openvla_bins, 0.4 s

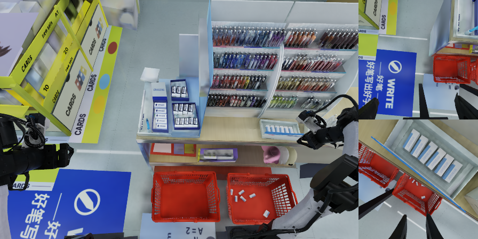R 524 88 839, -25 23 94, 85 -41 33, 22. L -376 99 592, -2 1 100, 100 -5 2, 92. Camera 871, 0 -50 -87

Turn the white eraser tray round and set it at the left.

112 119 135 118 112 73 64 128 128 128 128 128 128 255
